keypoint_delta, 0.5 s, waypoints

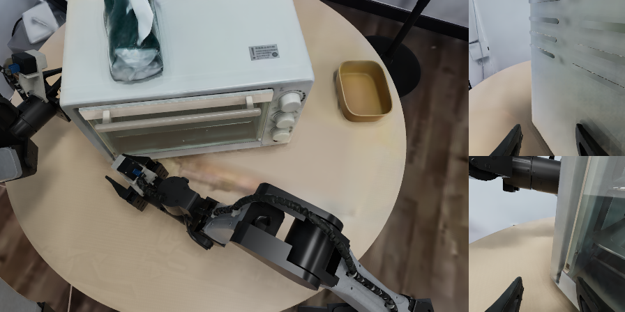R -234 665 260, -85 7 52, 51 -6 86, 55. L -329 585 440, 49 11 87, 87 -8 -48, 55. Camera 730, 2 92 40, 100 -2 0

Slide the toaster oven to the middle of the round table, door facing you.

R505497502498500502507500507 L508502486511501491506504500
